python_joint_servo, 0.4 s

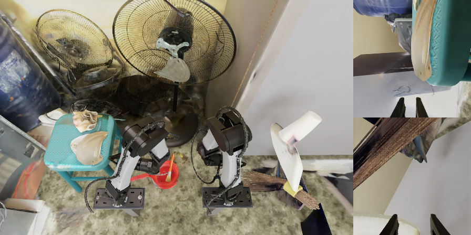R joints 22 112 27 -40 61 -83, 162 -322 448, 8 -91 -40, 83 28 -47, 39. L joints -46 123 37 -81 -56 -81, 154 271 510, 23 97 -13, 1 -14 -99, 15. Camera -171 0 1386, 52 -2 -85, -1 -100 1
right.servo_j([0.392, 1.951, 0.476, -0.695, 1.069, -1.450])
right.gripper.move(0.039)
left.servo_j([-0.806, 2.145, 0.644, -1.407, -0.982, -1.413])
left.gripper.move(0.015)

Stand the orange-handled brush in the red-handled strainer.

right.gripper.move(0.040)
left.servo_j([-0.854, 2.104, 0.643, -1.546, -0.881, -1.461])
